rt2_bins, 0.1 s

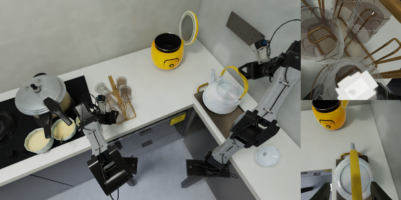R 363 -360 345, 69 30 -66, 37 -93 -4, 58. L 246 277 107, 70 -28 -65, -17 -96 24, 74. Camera -177 40 900, 54 3 -84, 4 -100 -1

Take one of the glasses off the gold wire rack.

0 121 142 132 145 132 121 70 126 129 142 128 129 128 128
